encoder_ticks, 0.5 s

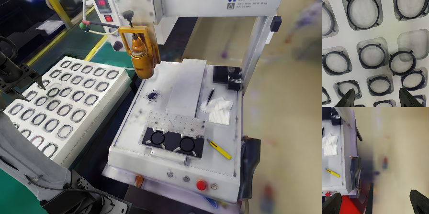R joints -12 76 97 -83 -6 -12, 274 -294 320, 48 0 -88, 2 -100 0, 92. L joints 54 116 112 -81 -1 -19, 238 582 171, 4 9 -100, 96 -29 1, 60. Camera 58 -17 522, 51 31 -80, 32 -93 -15
1908,2913,3156,1100,1980,1913,92,2660,3366,3323,1129,2034,1830,60

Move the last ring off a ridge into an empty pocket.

1908,2913,3156,1100,1980,1913,92,2610,3423,3393,1137,1991,1694,60
